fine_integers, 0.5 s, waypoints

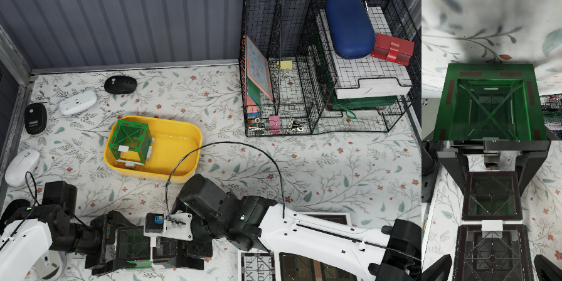R 185 93 104, 0 68 -74, 100 0 0, 89. L 184 191 61, -1 -71 -71, 100 0 -1, 77. Camera -5 11 864, 49 -1 -87, -5 -100 -1
18481,9320,10396,-17855,-17860,-6932,8850,18362,19051,6119,17559,17680,-7401,7705

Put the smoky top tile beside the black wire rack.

18381,9364,10347,-17824,-17878,-6925,6500,18295,19538,5354,17842,17960,-7057,3536
